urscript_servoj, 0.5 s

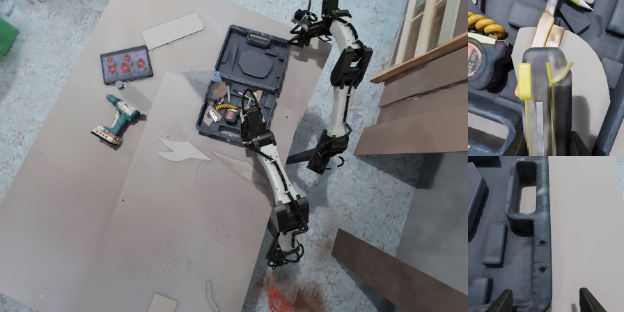R joints -61 154 134 -52 -47 -61, 382 -668 41, 75 16 -64, 16 -98 -6, 57. L joints -46 129 109 -47 6 14, 361 -165 91, 21 -36 -91, -87 -49 -1, 35. Camera 337 56 938, 4 -8 -100, -90 -45 0
servoj([-1.0716, 2.6830, 2.3398, -0.9004, -0.8229, -1.0562]) # right
rq_move(102) # right
servoj([-0.8024, 2.2430, 1.9053, -0.8127, 0.0975, 0.2461]) # left
rq_move(159) # left

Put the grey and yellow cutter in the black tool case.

servoj([-0.8483, 2.4402, 2.2015, -0.9362, 0.2186, 0.4827]) # left
rq_move(255) # left
